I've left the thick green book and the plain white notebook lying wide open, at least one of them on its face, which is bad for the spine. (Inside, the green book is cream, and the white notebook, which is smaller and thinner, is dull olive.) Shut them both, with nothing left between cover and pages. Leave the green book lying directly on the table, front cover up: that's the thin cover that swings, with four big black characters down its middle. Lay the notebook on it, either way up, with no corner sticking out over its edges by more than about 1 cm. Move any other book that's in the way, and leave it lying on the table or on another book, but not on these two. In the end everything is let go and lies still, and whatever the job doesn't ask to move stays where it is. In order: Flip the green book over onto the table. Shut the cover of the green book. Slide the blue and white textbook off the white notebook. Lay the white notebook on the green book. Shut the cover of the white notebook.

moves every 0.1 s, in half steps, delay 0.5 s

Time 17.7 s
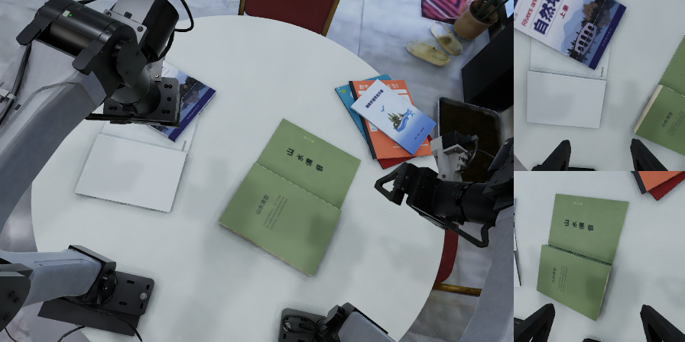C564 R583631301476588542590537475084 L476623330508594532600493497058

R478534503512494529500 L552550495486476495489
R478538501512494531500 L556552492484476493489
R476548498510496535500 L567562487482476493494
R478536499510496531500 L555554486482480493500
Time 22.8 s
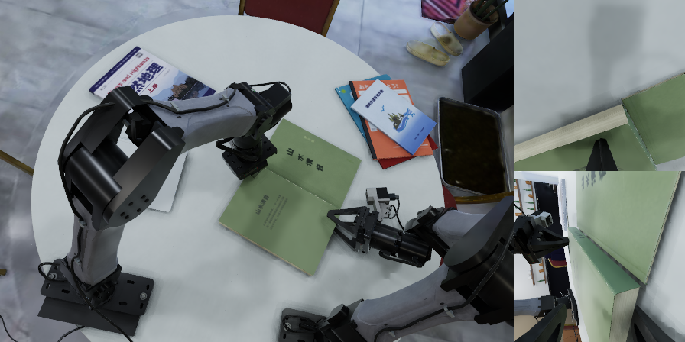C564 R565672300420541544539591485062 L522671326518598493582489557000

R461430513507510538485 L503530480494506502500
R475436510508508532476 L499510480494506502514
R480440507510506529483 L497490482494506502505
R486440505514504525479 L485470485498510502505
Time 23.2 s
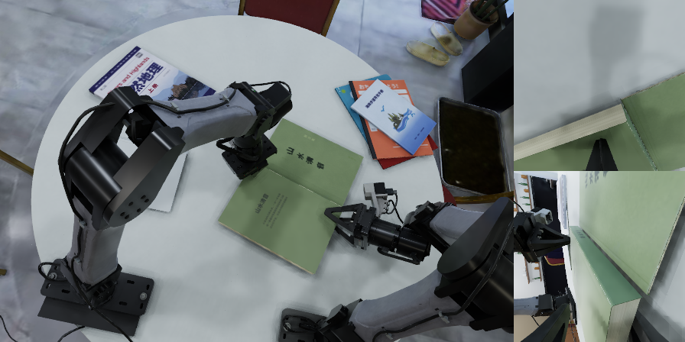C564 R561669301419540542538592488051 L521671327518598494581489557000

R496452502517500513483 L477448491502514500500
R508458497522496503479 L458432497510520505511
R514452497526496498479 L446420502514524505508
R516454497526496496479 L442418506518522505500
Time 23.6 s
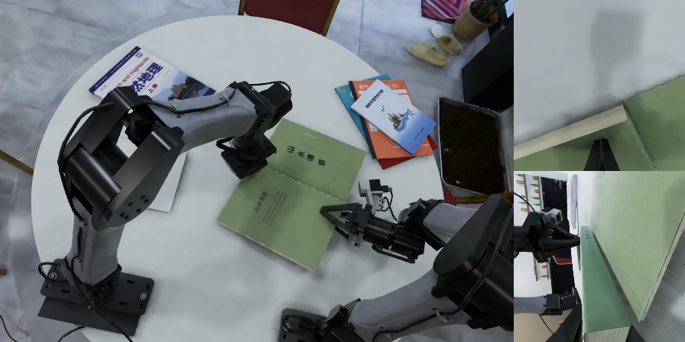C564 R559665302417532545531595489025 L520671327516599494582491557007

R516456497522498499490 L441418512520520505508
R514460499518498499490 L441424514520516507508
R512462501516500499490 L443434512519516509500
R512464501512500499490 L449440511519514509500
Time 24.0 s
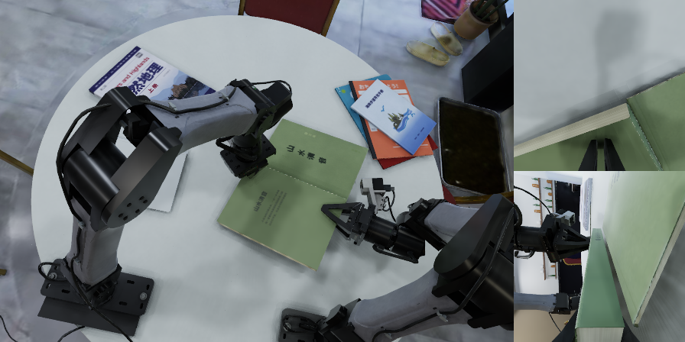C564 R559662302416528546530595498022 L519668325515599492585491552012

R512466501512500499490 L453444511518512507500
R510466503510502499490 L457444511516510505500
R510468503510502501490 L459444511516508505500
R508470503508502501490 L457446511516508505500
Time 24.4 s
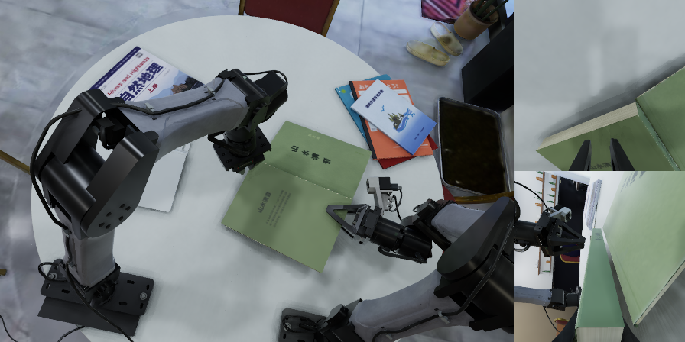C564 R561660301416527547533594506022 L515661326514599496589489545020

R508468503508502501490 L457446511516508505500
R508470505508502501490 L459446511516506505500
R508470505506502502490 L462452509514504503500
R506472506506502502490 L466456508512504503500
